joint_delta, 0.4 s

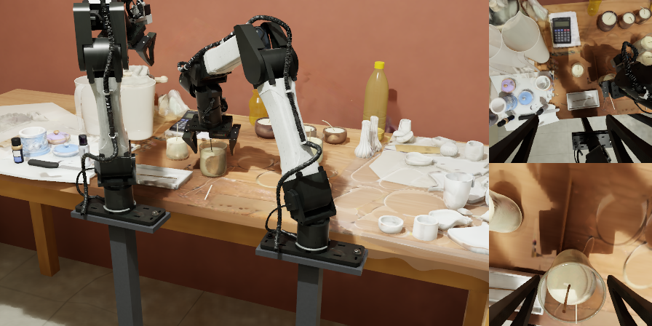R joints 53 121 95 -52 12 40, 299 122 68, 29 5 -96, 20 -98 1, 93. L joints 31 74 93 -84 17 32, 245 310 301, 49 -4 -87, -8 -100 0, 94. Camera -957 -442 602, 86 33 -38, 36 -93 0

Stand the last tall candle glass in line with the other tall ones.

R501502500502500510501 L499502500496499500500
